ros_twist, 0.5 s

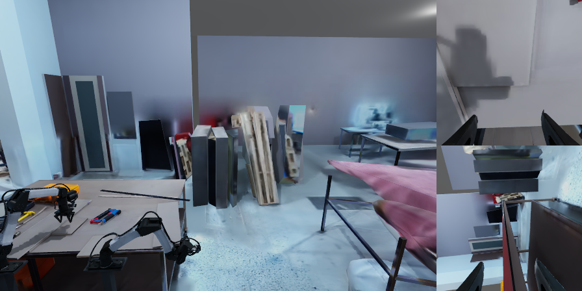R 216 -776 4, 99 -7 -11, -11 5 -99, 54. L 340 150 110, -4 0 -100, -5 -100 1, 69. Camera -1054 -956 1041, 97 -4 -24, -4 -100 0

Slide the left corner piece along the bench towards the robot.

right_twist: {linear: {x: 0.000, y: 0.000, z: 0.000}, angular: {x: -0.01, y: 0.00, z: 0.00}}
right_gripper: {position: 0.053}
left_twist: {linear: {x: 0.006, y: 0.000, z: 0.010}, angular: {x: 0.00, y: 0.00, z: 0.00}}
left_gripper: {position: 0.070}
